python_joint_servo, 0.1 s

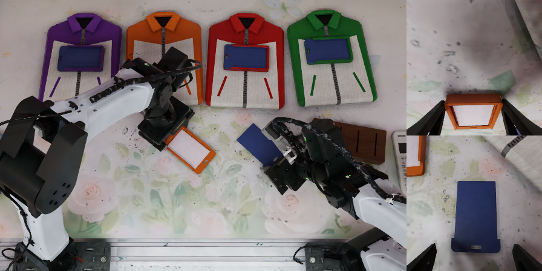R joints 26 68 19 -7 -12 -16, 221 -158 30, 40 43 -81, 72 -70 -1, 89. L joints -34 115 75 -51 12 -84, 274 79 19, -13 -16 -98, 77 -64 0, 66. Camera 1 -2 872, 30 1 -95, 0 -100 -1
right.servo_j([0.451, 1.193, 0.338, -0.121, -0.213, -0.274])
right.gripper.move(0.089)
left.servo_j([-0.592, 2.002, 1.309, -0.896, 0.216, -1.469])
left.gripper.move(0.066)

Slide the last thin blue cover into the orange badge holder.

right.servo_j([0.456, 1.244, 0.322, -0.048, -0.208, -0.279])
right.gripper.move(0.090)
left.gripper.move(0.056)
